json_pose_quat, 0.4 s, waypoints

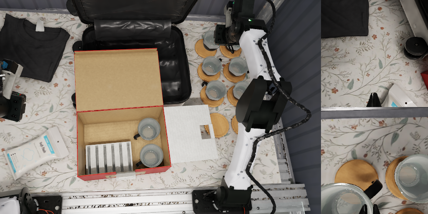R 581 -349 106, 50 -4 -86, -5 -100 1, 8. L 292 306 182, 54 -15 -83, -26 -97 1, 0. Camera 1 7 886, 35 -13 -93, -4 -99 12
{"right": {"position": [0.581, -0.349, 0.106], "rotation": [0.014, 0.965, -0.022, 0.260], "gripper": 0.008}, "left": {"position": [0.292, 0.306, 0.182], "rotation": [0.041, 0.948, -0.125, 0.290], "gripper": 0.000}}

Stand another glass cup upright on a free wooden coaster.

{"right": {"position": [0.605, -0.351, 0.105], "rotation": [0.003, 0.957, -0.002, 0.292], "gripper": 0.000}, "left": {"rotation": [0.041, 0.948, -0.125, 0.291]}}
